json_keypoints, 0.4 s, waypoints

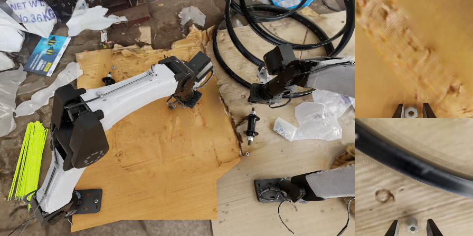R 333 -322 22, 18 -3 -98, -15 -99 0, 31. L 351 -54 14, 20 -18 -96, -66 -75 0, 22. Camera 76 7 547, 35 -2 -94, -5 -100 1
{"right": {"points": [311.3, -319.4, 139.6, 336.9, -297.1, 21.7, 329.5, -347.7, 21.6]}, "left": {"points": [326.3, -32.0, 129.8, 336.8, -69.6, 14.3, 364.6, -38.0, 14.3]}}

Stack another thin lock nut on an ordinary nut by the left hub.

{"right": {"points": [310.7, -318.6, 140.1, 337.0, -296.5, 22.2, 329.2, -348.2, 22.4]}, "left": {"points": [326.1, -33.1, 125.8, 343.2, -60.9, 9.9, 356.3, -45.8, 9.9]}}
